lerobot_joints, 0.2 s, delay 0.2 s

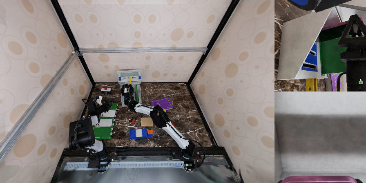R joints 50 155 123 41 44 -6, 532 150 186, 99 10 11, 10 -99 -1, 71. L joints 17 87 29 33 52 -51, 372 279 144, 76 -60 -25, -2 -40 92, 94. Camera -130 60 887, 64 -1 -76, -1 -100 0
{"right_j1.pos": 50.1, "right_j2.pos": 155.2, "right_j3.pos": 122.7, "right_j4.pos": 41.1, "right_j5.pos": 44.1, "right_j6.pos": -6.1, "right_grip.pos": 75, "left_j1.pos": 17.3, "left_j2.pos": 86.6, "left_j3.pos": 29.5, "left_j4.pos": 32.5, "left_j5.pos": 52.1, "left_j6.pos": -51.1, "left_grip.pos": 100}

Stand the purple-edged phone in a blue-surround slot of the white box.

{"right_j1.pos": 50.1, "right_j2.pos": 155.2, "right_j3.pos": 122.6, "right_j4.pos": 41.3, "right_j5.pos": 44.1, "right_j6.pos": -6.1, "right_grip.pos": 71, "left_j1.pos": 16.8, "left_j2.pos": 83.2, "left_j3.pos": 29.3, "left_j4.pos": 22.0, "left_j5.pos": 45.7, "left_j6.pos": -50.4, "left_grip.pos": 100}
